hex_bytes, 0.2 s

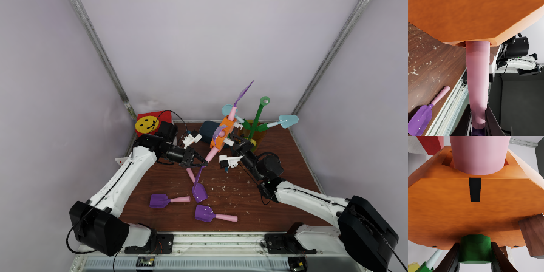R 115 491 397, -55 -20 81, 4 -97 -22, 32. L -4 508 284, 92 35 -15, 28 -89 -36, 17. Camera 800, -1 77 64, 100 1 0

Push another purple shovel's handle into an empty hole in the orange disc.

800800800800800800FFF800800800800800800FFF
